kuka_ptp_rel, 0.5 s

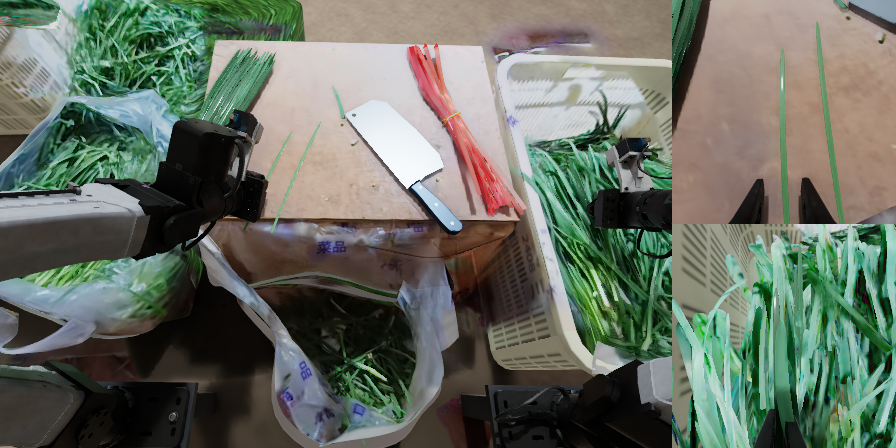R joints -31 112 50 -4 -14 -29, 347 -474 -39, 46 0 -89, 0 -100 0, 8. L joints -27 93 38 6 -4 -6, 349 147 38, 62 -23 -75, -34 -94 1, 28. Camera 40 11 561, 41 0 -91, 1 -100 0

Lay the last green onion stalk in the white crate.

R: PTP_REL {A1 -0.17, A2 0.07, A3 -0.03, A4 0.24, A5 -0.23, A6 -0.09}
R: GRIP(29.7)
L: PTP_REL {A1 -0.31, A2 2.75, A3 0.52, A4 0.07, A5 -0.11, A6 -0.32}
L: GRIP(28.5)
